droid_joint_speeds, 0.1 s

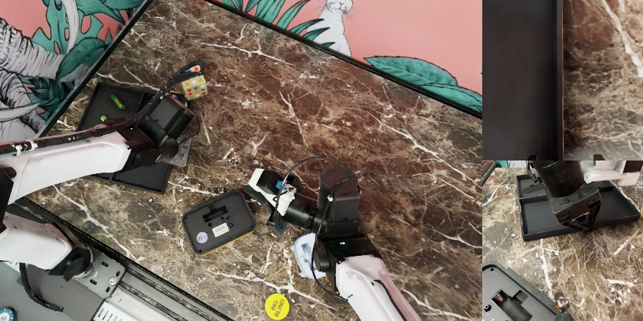R joints 33 104 51 18 -51 -28, 280 47 123, -1 93 -36, 100 1 -2, 0. L joints -13 92 43 -20 -11 -26, 317 257 27, 38 10 -92, 25 -97 0, 35. Camera 134 -11 753, 29 15 -94, 47 -88 0

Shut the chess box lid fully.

[0.00, 0.01, -0.01, 0.03, -0.04, -0.01, 1.00, 0.00, -0.01, 0.00, 0.01, 0.00, 0.00, 0.63]
